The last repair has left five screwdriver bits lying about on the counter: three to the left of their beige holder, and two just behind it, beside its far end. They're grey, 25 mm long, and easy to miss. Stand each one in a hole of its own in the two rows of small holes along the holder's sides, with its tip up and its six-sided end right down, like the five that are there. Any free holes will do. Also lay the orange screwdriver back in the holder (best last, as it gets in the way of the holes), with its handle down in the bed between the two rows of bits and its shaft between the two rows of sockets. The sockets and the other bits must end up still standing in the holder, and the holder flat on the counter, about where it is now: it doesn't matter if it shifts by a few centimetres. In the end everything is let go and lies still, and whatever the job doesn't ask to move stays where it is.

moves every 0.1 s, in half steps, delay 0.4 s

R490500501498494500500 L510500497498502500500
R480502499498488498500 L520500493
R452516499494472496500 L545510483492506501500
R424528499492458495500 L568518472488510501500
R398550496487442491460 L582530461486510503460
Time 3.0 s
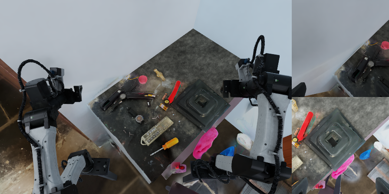C561 R588661344499589546600503497094 L413658351504555583600498496094

R389560495489436489460 L583538455486506505460
R386564499493430488460 L577548455487502509460
R386562503495430488471 L570548460489498511464
R386562507499430488480 L562548462493496512474
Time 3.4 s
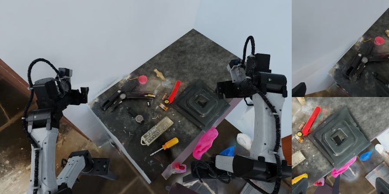C561 R580663345494591542599502512085 L422660350510558580599498488085

R384570509497430490494 L558544466497494512491
R386578509497430490500 L560544468503494512500
R386580509497428490500 L564546470505494512500
R382582509498428492500 L574550473509496511500
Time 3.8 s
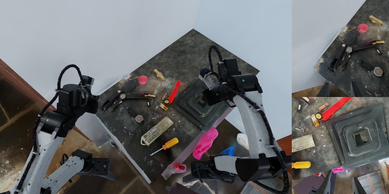C561 R560674343484594531588499547029 L441668343518565574597502475025

R380584508498428494500 L583546477515498511500
R380590506498428494500 L597548480523500509500
R382594501498428496500 L605542481528504502500
R382598499496428498500 L605538483532504496500
